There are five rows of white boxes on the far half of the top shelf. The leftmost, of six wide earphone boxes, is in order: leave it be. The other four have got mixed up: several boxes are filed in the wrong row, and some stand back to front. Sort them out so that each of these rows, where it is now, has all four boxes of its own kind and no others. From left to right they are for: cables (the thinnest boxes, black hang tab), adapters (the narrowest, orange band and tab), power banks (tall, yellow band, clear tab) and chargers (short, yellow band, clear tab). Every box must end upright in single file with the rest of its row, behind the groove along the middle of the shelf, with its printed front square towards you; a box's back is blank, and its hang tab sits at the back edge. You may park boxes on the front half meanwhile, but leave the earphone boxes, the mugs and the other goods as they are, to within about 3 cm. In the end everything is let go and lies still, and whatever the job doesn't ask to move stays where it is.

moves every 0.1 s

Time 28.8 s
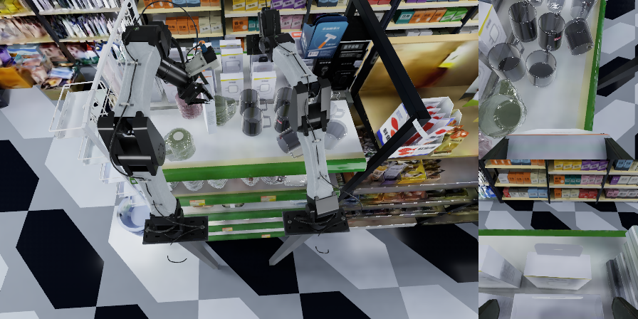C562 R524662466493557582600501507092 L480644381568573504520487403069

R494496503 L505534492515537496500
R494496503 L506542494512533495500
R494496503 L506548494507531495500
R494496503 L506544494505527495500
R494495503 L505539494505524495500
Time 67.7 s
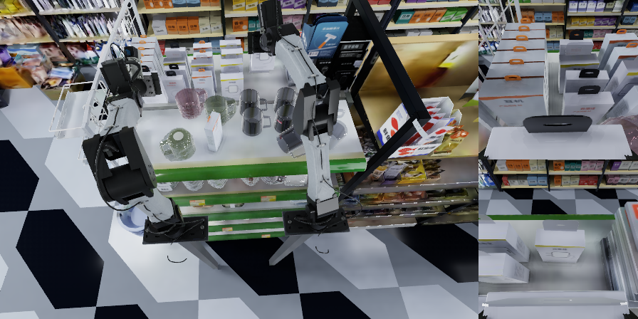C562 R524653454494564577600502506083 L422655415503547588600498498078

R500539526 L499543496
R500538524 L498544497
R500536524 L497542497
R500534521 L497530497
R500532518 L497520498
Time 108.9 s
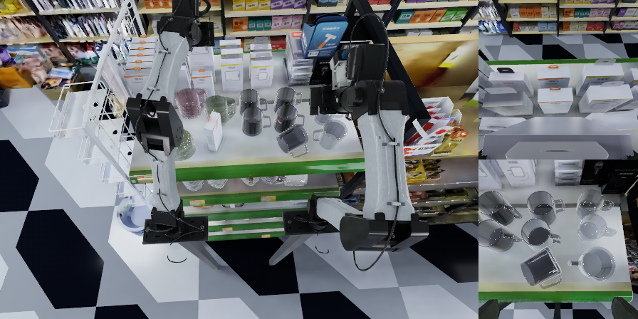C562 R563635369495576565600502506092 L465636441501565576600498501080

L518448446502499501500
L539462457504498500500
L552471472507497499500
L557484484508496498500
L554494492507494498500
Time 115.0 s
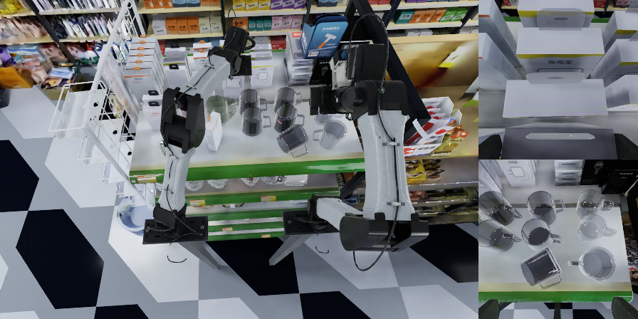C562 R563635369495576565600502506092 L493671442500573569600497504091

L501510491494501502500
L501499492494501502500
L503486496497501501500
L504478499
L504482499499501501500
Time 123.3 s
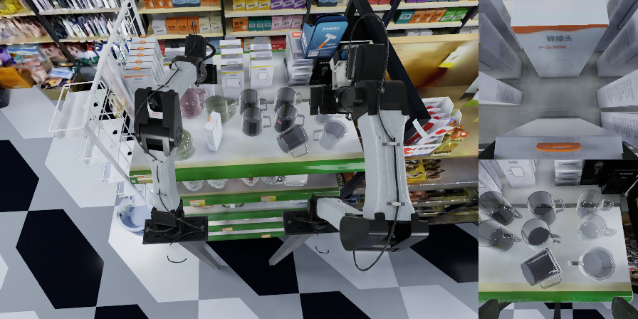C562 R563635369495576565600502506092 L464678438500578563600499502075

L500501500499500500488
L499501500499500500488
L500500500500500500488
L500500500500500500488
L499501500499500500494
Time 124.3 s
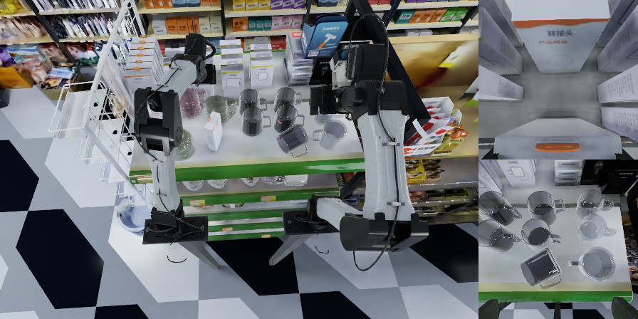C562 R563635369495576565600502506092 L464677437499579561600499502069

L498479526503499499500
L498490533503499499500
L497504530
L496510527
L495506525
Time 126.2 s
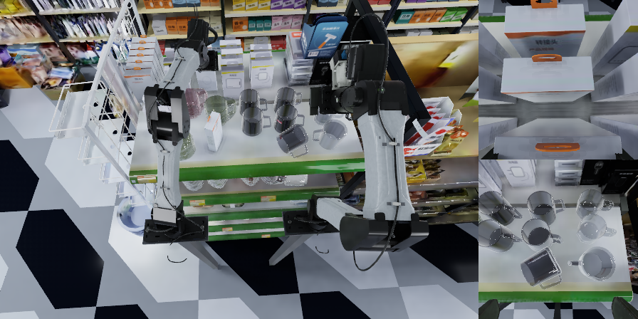C562 R563635369495576565600502506092 L465674450500578563600498502069

L492501506
L495500504
L498499502
L500498501
hold
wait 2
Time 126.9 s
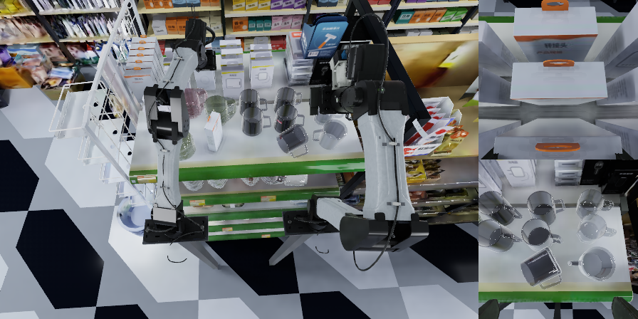C562 R563635369495576565600502506092 L464675451500578563600498503069

hold
hold
hold
hold
hold
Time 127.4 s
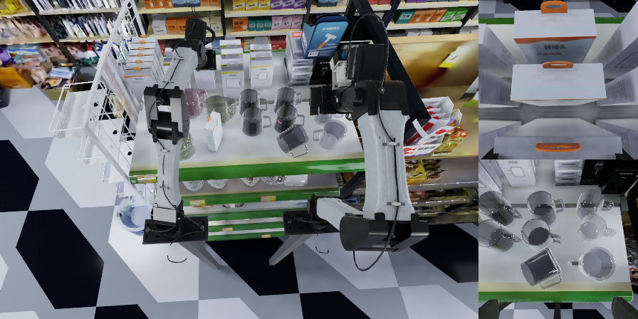C562 R563635369495576565600502506092 L464674451500578563600498503069

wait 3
L500504500
L500509500
L500513499
L499518497
L499520493496499501500
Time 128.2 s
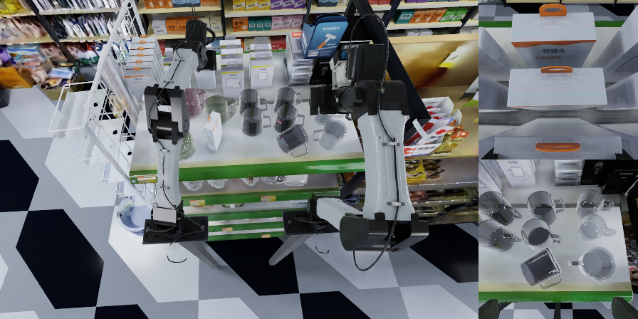C562 R563635369495576565600502506092 L464676453500576564600498503069

L499516494
L499513495
L499513495
L499512495498500500524
L499512495498500500524
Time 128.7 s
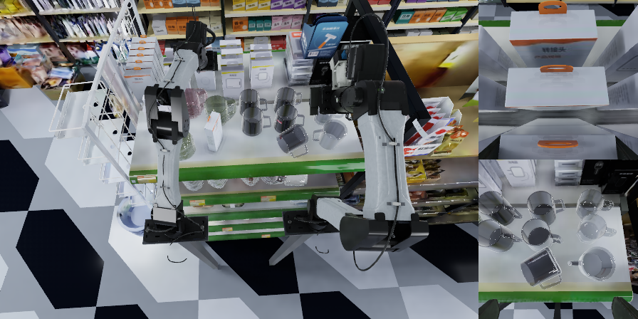C562 R563635369495576565600502506092 L464676453500576565600498503084

L499512494497500501514
L499510493497500501500
L499510494
L499510494
L499500494
L499491494498500500500
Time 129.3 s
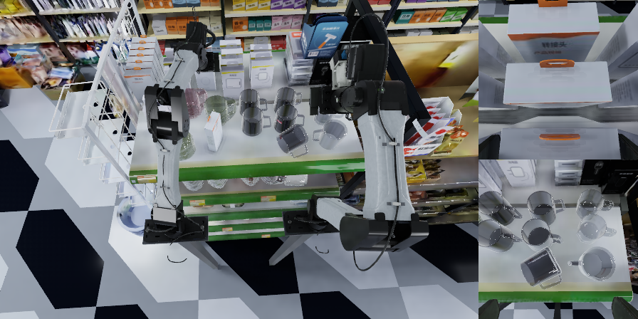C562 R563635369495576565600502506092 L464677452500578563600498503091

L501477496501500500500
L503464500504500500500
L502458499505499500500
L503454499507499500500
L503452493509498500500
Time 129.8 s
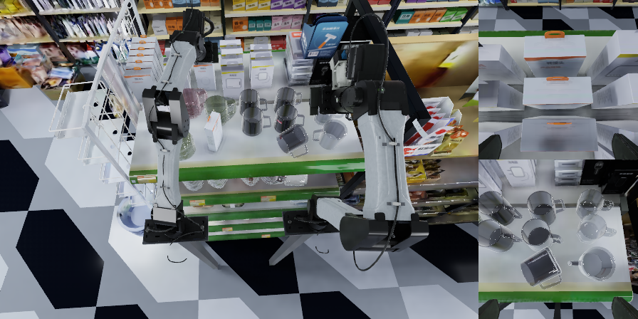C562 R563635369495576565600502506092 L464665452500575566600498503091

L504447486510497501500
L506447464507490501500
L509446444504483500500
L513458429499477499500
L512473425496473498500
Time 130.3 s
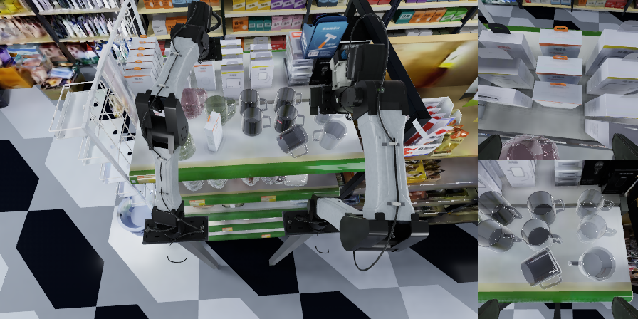C562 R563635369495576565600502506092 L466653439492575566599500513091

L508487426494470496500
L504494428494468496500
L504493429495467495500
L505489429498467494500
L505488430500467493500
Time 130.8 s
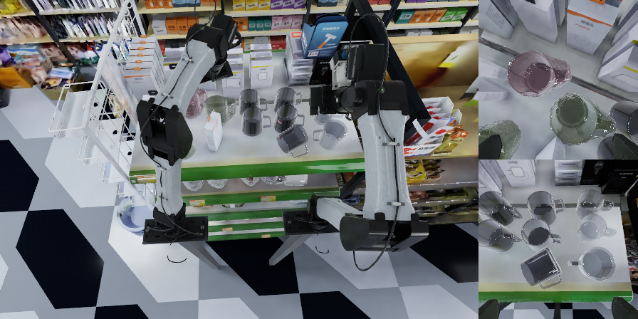C562 R563635369495576565600502506092 L472653407473587542588505547091

L505488431501466492500
L504501440502462493500
L504515449503458493500
L501528464504457496500
L498534474505458498500
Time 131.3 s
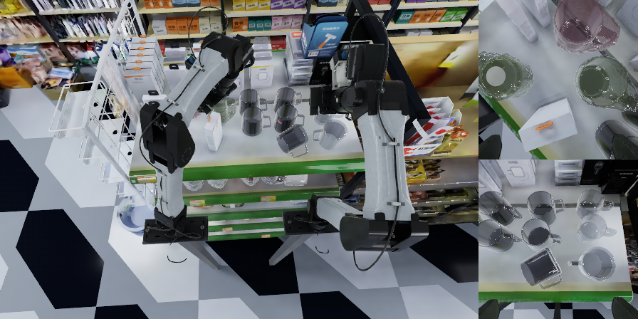C562 R563635369495576565600502506092 L474657387464590526560501580091

L498532483505465499500
L498532487502471501500
L499524490501481502500
L499516491500489502500
L499509491499495503500
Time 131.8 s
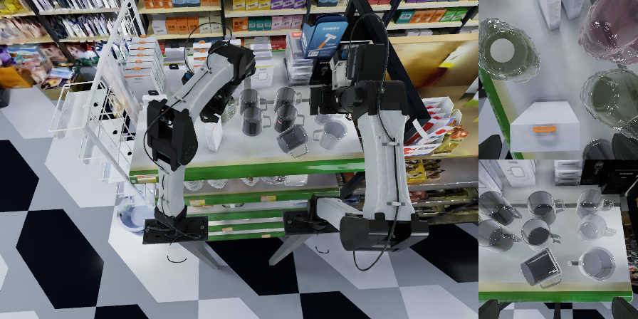C562 R563635369495576565600502506092 L473664385460590518535496594091

L499508491499497503500
L499508492498499503500
L499508491498499503500
L499507492498500503500
L499507492498500503500
L500507492498500503500
L500507492498500503500
L499507492498500503500
L499507492498500503500
L500507492497500503500
L500507492497500503500
L500507492498500503500
L500507492498500503500
L500507492498500503500
L500507492498500503500
L499507492498500503500
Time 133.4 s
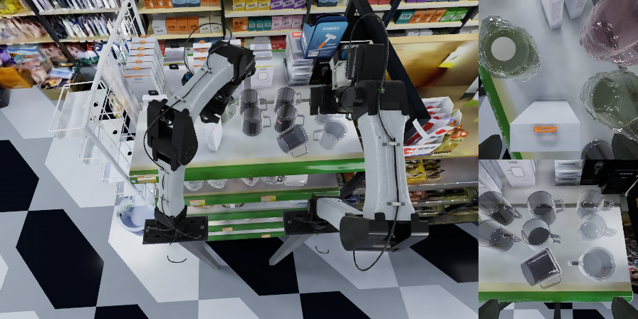C562 R563635369495576565600502506092 L473664385459590518532496595091

L499507492498500503500
L499504494499500503500
L499503495
L499503496
L499503496
L499503496
L499506490
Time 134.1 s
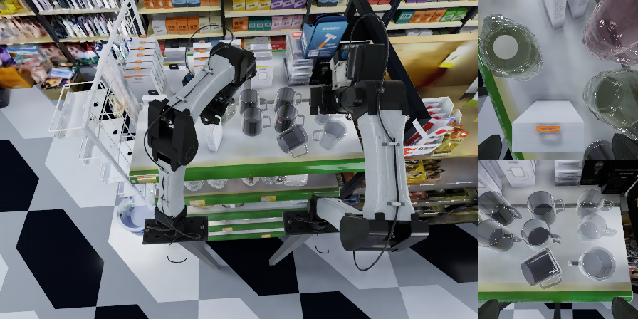C562 R563635369495576565600502506092 L473665384459590517532497595091

L500509485
L499507486
L499499491
L498493497
L498492500
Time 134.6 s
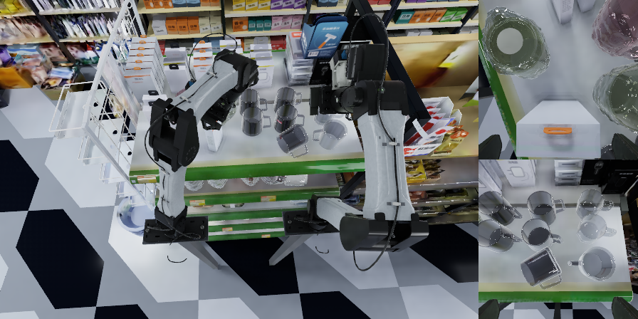C562 R563635369495576565600502506092 L474669382457589514533501595091

L498492500503501500500
L498492500503501500500
L498492500503500500500
L498492499503500500500
L498492500503501500500
L498492500503501500500
L498492500503500500500
L498492499503501500500
L499492499503501500500
L498492499503501500500
L498492499503500500500
L498492500503500500500
L498492500503500500500
L498492500503500500500
L498492499503501500500
L498492500503501500500
L498492500503500500500
L498492500503500500500
L498492500503500500500
L498492500503500500500
L498492500503500500500
L498492500503500500500
L498493500
L499494499
L500497499
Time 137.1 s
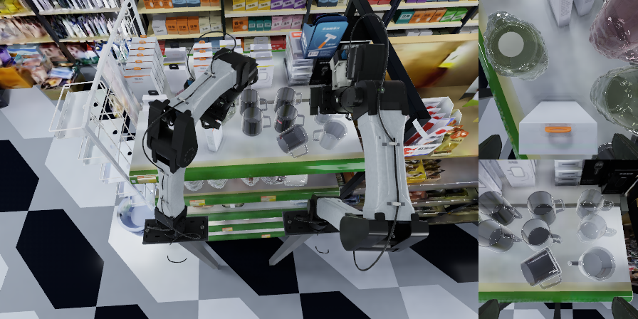C562 R563635369495576565600502506092 L473667382457589516533499594091

L500500500
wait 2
L501507499
L503514499
L502519497
L500522494
L499522494
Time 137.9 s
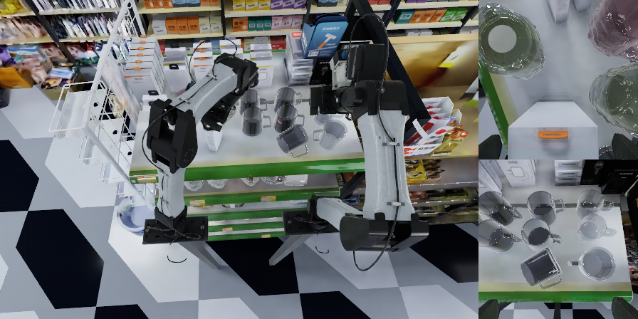C562 R563635369495576565600502506092 L474672383458589517533497595091

L499521494
L499520494
L499520494
L499514494
L499509494
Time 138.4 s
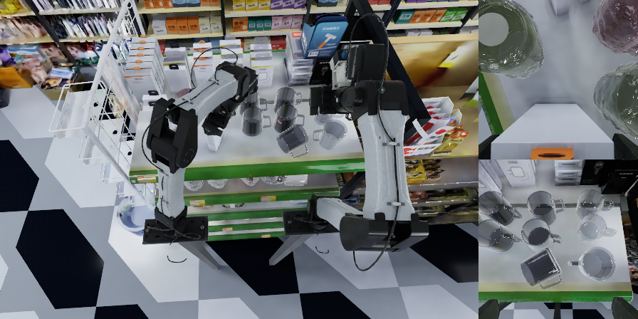C562 R563635369495576565600502506092 L474678382457589517532498595091

L499506494
L499505495
L499505495
L499505495
L499505495
L499505495
L499505495
L499505495
L499505495
L499505495
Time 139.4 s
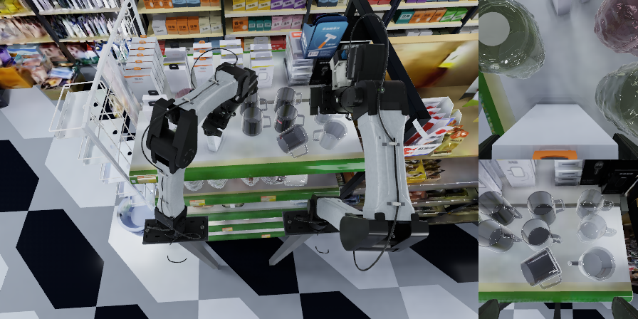C562 R563635369495576565600502506092 L474678382457589516533498595091

L500504496
L500502498
hold
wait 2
L500501499500500500494
L500501499500500500494
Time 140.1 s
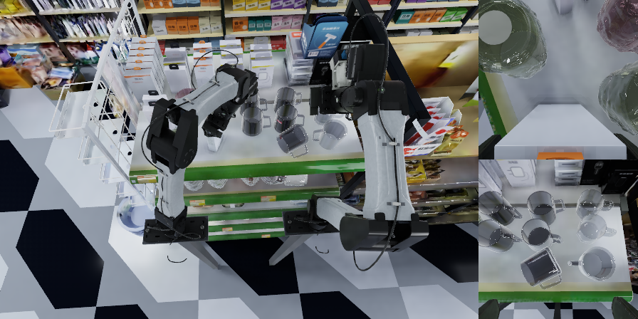C562 R563635369495576565600502506092 L474679381457589516533499594088

L500500499500500500488
L500500500500500500488
L500500500500500500488
L500500500500500500488
L500500499500500500488
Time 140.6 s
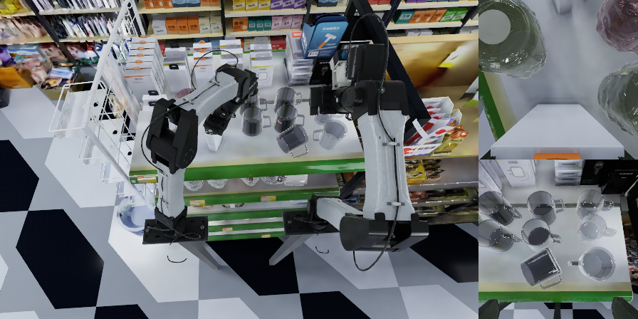C562 R563635369495576565600502506092 L474679381457589516533499594069

L500500499500500500488
L500500499500500500488
L500500500500500500494
L501500500500500500494
L500493500500500500494
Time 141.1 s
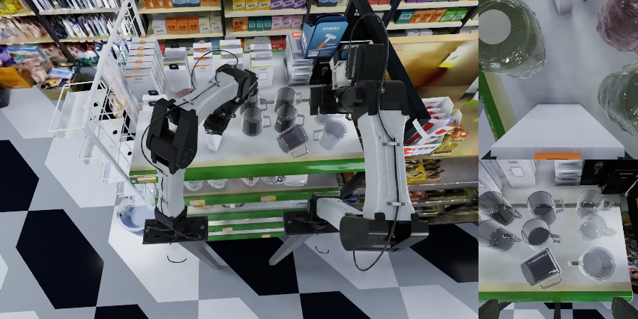C562 R563635369495576565600502506092 L474679381457589516533499594069

L500486500500500500504
L501474501500502500500
L503463506502504499500
L505453508504509498500
L505449508503515498500
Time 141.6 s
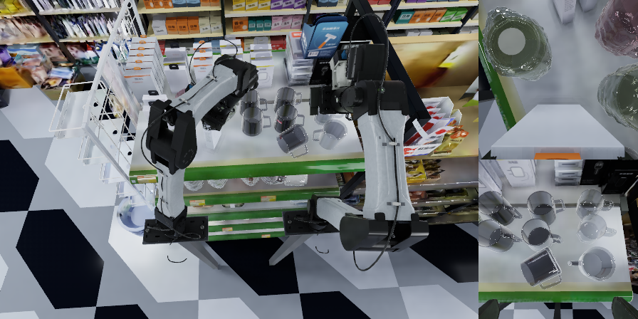C562 R563635369495576565600502506092 L473669380456589516536501593069

L504447507503523498500
L503447507502529499500
L501450507501533501500
L501452508500536502500
L499455516501538503500
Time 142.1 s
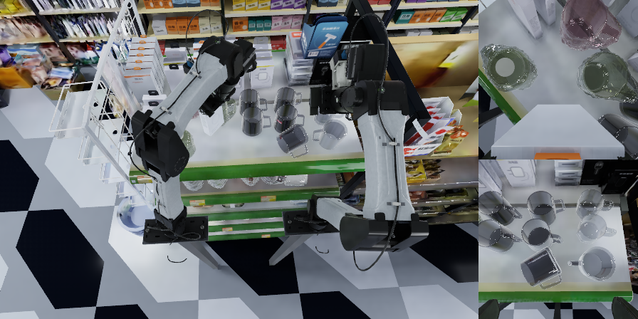C562 R563635369495576565600502506092 L475651382467589532565497576069

L497458524502539504500
L492466541504538505500
L487473555505536507500
L483479562505536508500
L484485566505536509500
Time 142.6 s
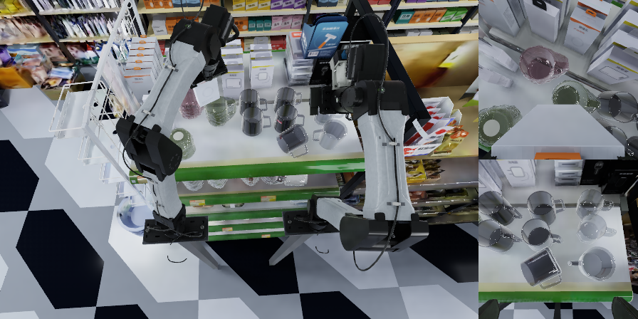C562 R563635369495576565600502506092 L471637400481582554590492543069

L485496569504536510500
L486503570503537509500
L490515568502531507500
L494524566502526505500
L501540552497518503500
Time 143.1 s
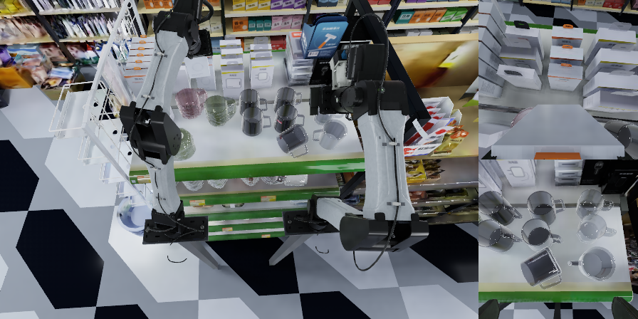C562 R563635369495576565600502506092 L464637424493576565599497514069

L504552541492513501500
L504554530490508500500
L502552525490505498500
L500548522491504498500
L498546520491503497500
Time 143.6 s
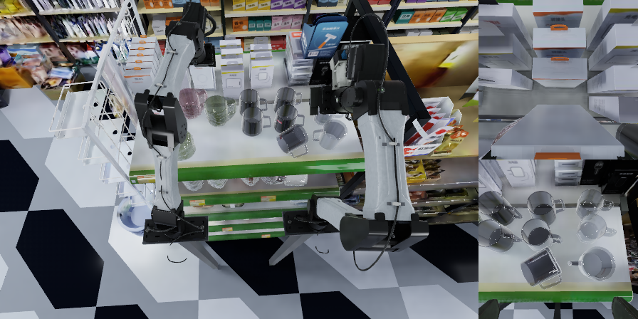C562 R563635369495576565600502506092 L465659434497585553600500505069

L498544518492502498500
L498544517493502498500
L498537515495502498500
L498532514496502497500
L497522511498502498500
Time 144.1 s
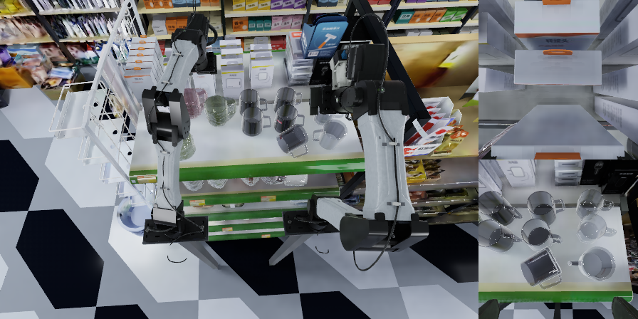C562 R563635369495576565600502506092 L465671437498588547600500505069

L497517509498501498500
L497515507
L497515506498501498500
L497515506498501498500
L497515506498501498500
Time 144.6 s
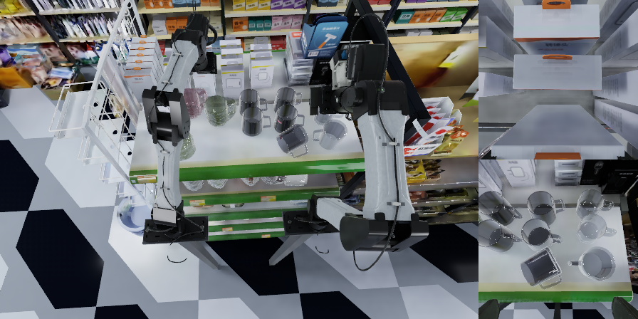C562 R563635369495576565600502506092 L465671438498588548600499505069

L497516505497501498500
L497516505497501498500
L497516505497501498500
L497516505497501499500
L497515505497501499500
L497513505
L498508505
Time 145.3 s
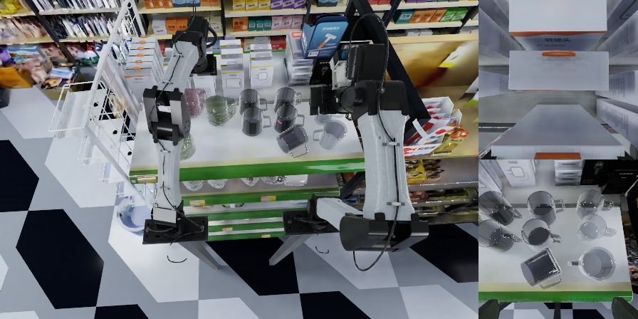C562 R563635369495576565600502506092 L465674438499589546600499505069

L498505505
L498505505
L498505505
L498505505
L498505505
L498505505
L498505505
L498505505
L498505505
L498504505
L499502503
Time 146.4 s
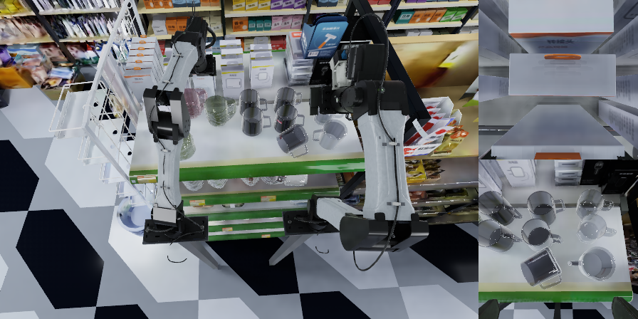C562 R563635369495576565600502506092 L464676439499589545600499504069

hold
L501499501
L501499501
L501504501
L501509501
L501512501
L500517496
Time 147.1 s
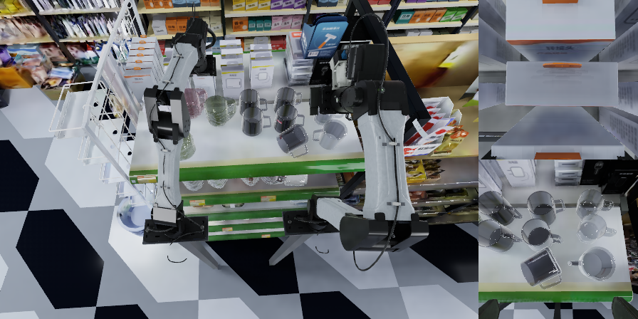C562 R563635369495576565600502506092 L464676440499588547600498504069

L500513496
L501510496
L501507496
L500506496
L501506496498500500524
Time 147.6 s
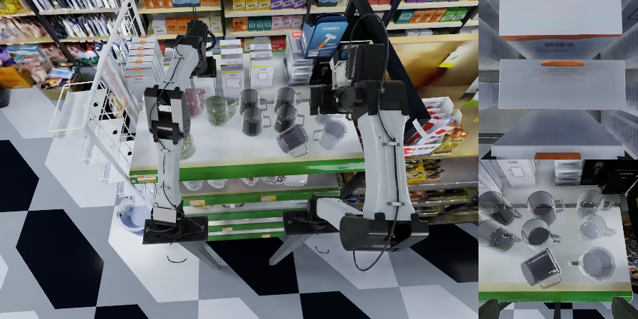C562 R563635369495576565600502506092 L464679440499588547600499504073

L501505496499500500524
L500505496499500500514
L500506495
L500505494
L500503495
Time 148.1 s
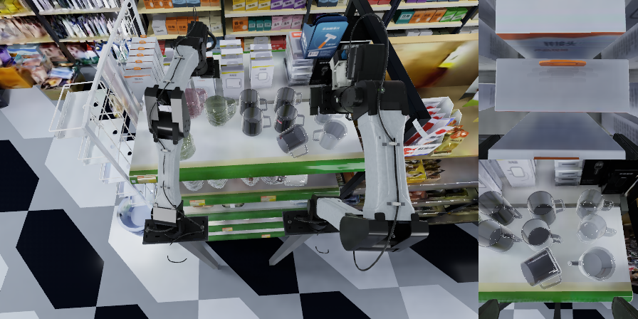C562 R563635369495576565600502506092 L464680441499588547600499504091

L501492495500501500500
L501483496502501500500
L502471496504500500500
L503459498508500500500
L503447500511500499500
